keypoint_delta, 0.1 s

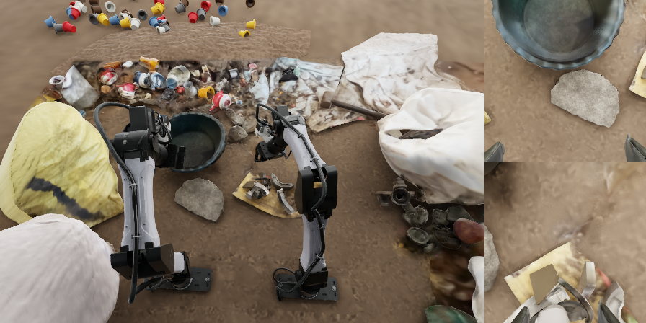R 79 833 585, -40 91 11, 84 31 45, 49. L -227 659 460, 3 88 47, 100 -1 -6, 92. Camera 964, 0 82 57, 100 0 0

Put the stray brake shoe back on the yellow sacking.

R519479478530518489512499509 L500500500500500500500500500
